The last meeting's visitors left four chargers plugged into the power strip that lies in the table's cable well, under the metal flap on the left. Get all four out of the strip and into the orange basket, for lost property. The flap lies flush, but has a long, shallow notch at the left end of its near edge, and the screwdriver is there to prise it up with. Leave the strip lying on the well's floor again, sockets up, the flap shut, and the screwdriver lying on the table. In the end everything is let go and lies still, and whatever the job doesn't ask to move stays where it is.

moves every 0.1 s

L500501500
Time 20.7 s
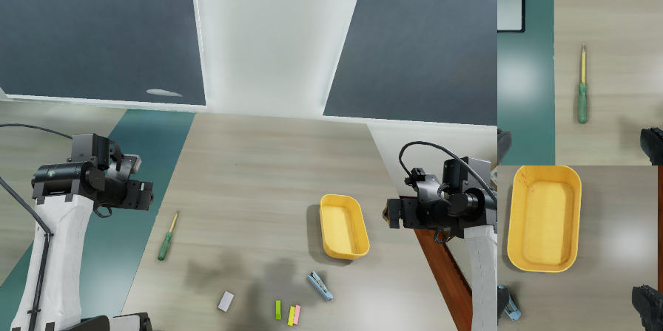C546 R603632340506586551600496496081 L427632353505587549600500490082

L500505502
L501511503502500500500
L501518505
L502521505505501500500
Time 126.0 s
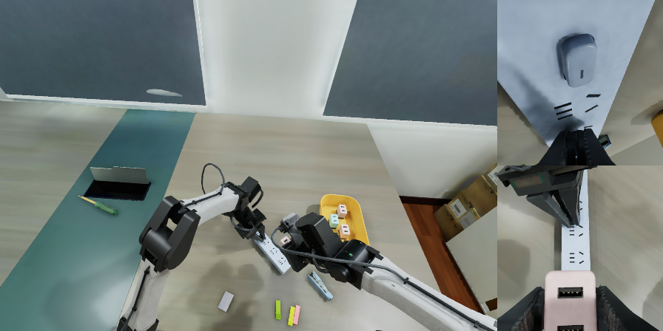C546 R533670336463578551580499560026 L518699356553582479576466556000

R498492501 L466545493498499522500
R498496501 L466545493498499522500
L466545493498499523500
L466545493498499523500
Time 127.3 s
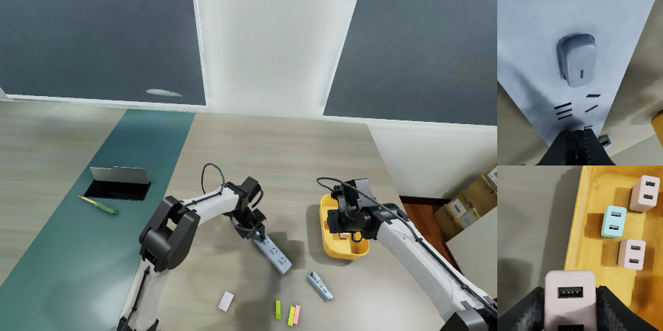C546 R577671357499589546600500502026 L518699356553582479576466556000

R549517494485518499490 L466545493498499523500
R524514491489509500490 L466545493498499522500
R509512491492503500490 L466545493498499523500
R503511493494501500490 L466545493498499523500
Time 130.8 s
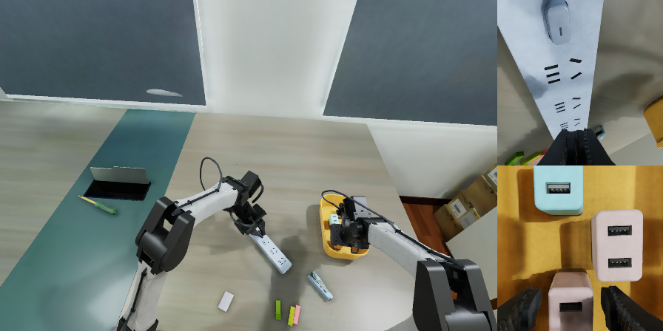C546 R586699357504593536599499489039 L517693356551584481576466556002

R500471499 L504494493504499506508
R500456499 L506490491507498509505
R500457502 L505490493506498507500
R500454496502500500511 L504493495508497508508
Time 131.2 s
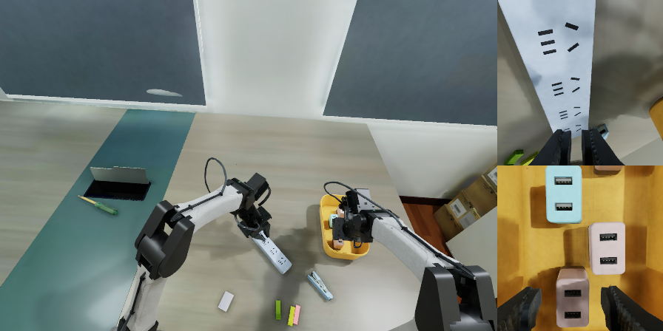C546 R586690358504593537599499490042 L520691353546587484578468554008

R500456489499500500511 L504499496509496510508
R500451486498500500505 L504502495510495513505
R499458490 L504502496508496510500
R499458485500500500520 L503502496509496510508
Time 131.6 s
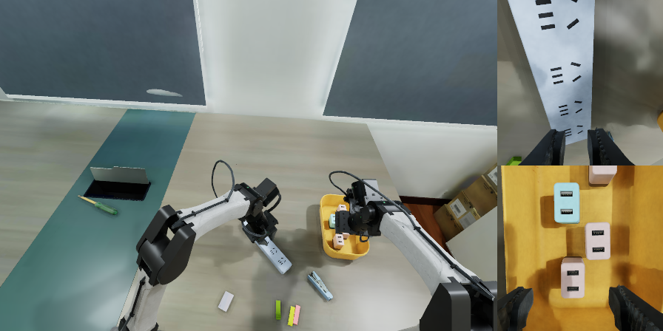C546 R586678357504593537599499489054 L522691349538592491580472553016

R498459479498500500520 L502502498510495511508
R498452477499500500511 L503501497512495513505
R498459482 L503500497509496510500
R499473486 L505500495511495512508
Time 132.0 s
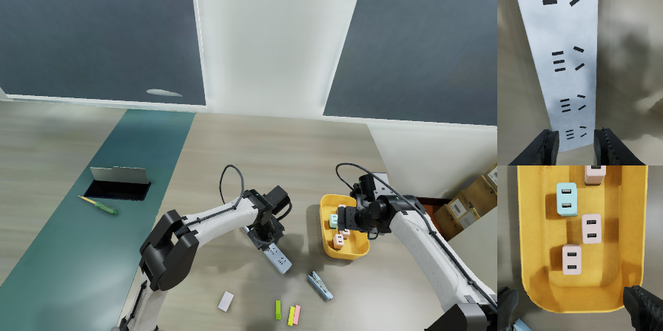C546 R586668353504593537599500489069 L524691346529596499581476553024

R499487488 L505501495514494515508
R499492492 L506502493516493519512
R498491495 L508505489517493521509
R498490497 L505511490517492523513
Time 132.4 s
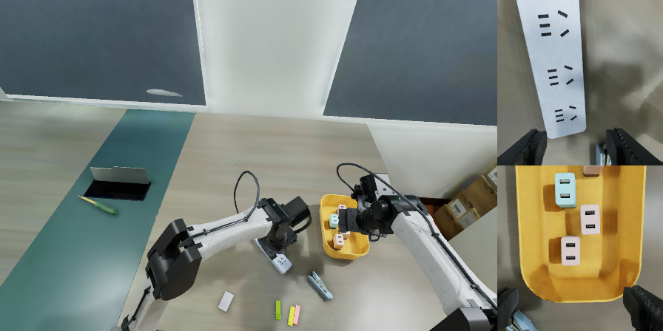C546 R586668351504594535599499489069 L530687341518597515582477552040

R499490498 L500520491516490525509
R498490499 L496522493515490526512
R499492499 L494518495514491524508
R499495499 L492514497513492521505
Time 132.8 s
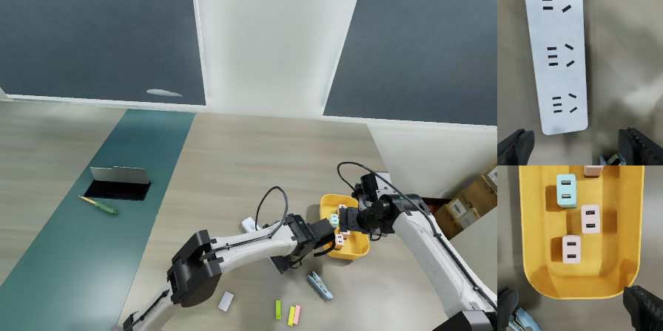C546 R586666351504593535599500489069 L534689336500596528582484554053

R500497499 L488512500510494517500
L487513501508495515508
L489513501508496515508
L493514499508497515505
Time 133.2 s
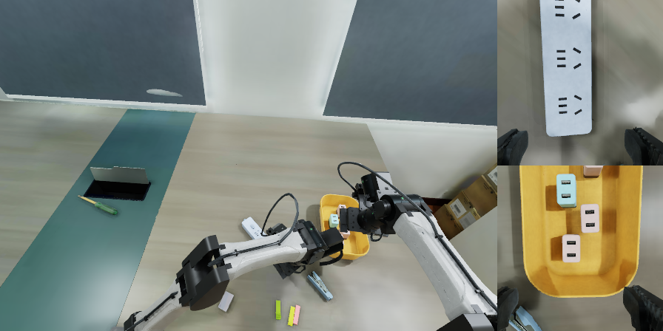C546 R586665350505593536599499489069 L534689335491593535581487557061

L495515496508497516500
L494515495508497516500
L491514498506498514500
L488513501504498512500
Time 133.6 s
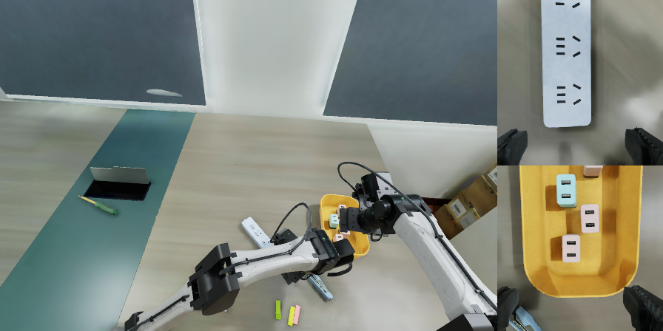C546 R586665350505593536599499489069 L536689333484591539580489558062

L487511503503499511500
L490511504503500509500
L490513504503500509500
L491514504502500509500
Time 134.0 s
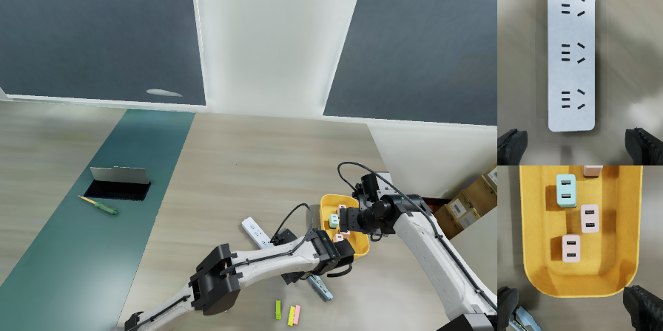C546 R586665350505593536599499489069 L535689333481589540580490559062

L492513503501500508500
L495508501501501505500
L497501501
L499497501
